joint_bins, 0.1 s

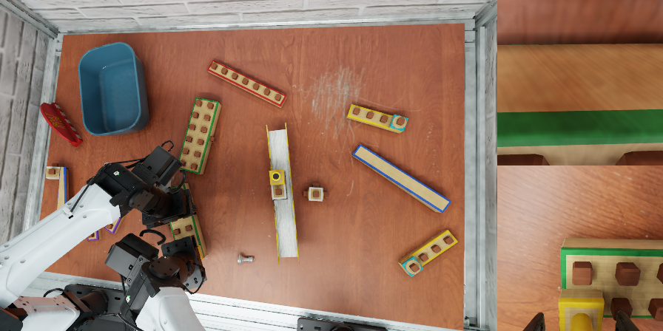R joints 65 113 81 -54 -3 -47, 152 48 58, -3 10 -99, 93 37 1, 53. L joints -31 116 74 -61 16 -51, 241 101 24, -32 -12 -94, 37 -93 0, 63. Camera 318 -181 696, 9 17 -98, 7 -98 -17

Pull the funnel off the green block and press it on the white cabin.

128 128 128 128 128 128 145 128 128 128 128 128 128 61
